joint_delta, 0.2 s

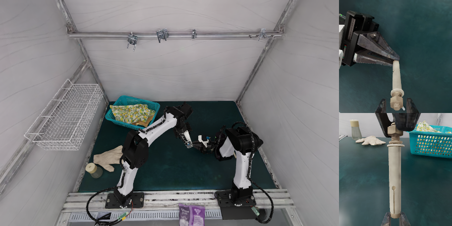R joints 9 123 30 76 -71 -19, 304 -90 57, 16 98 -10, 99 -15 5, 10. L joints -44 119 110 -66 15 119, 307 -46 146, 0 -36 -93, -27 90 -35, 23. Camera -126 68 882, 65 -2 -76, -2 -100 1

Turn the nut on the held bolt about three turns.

R500500500502500500490 L509491539448505501501
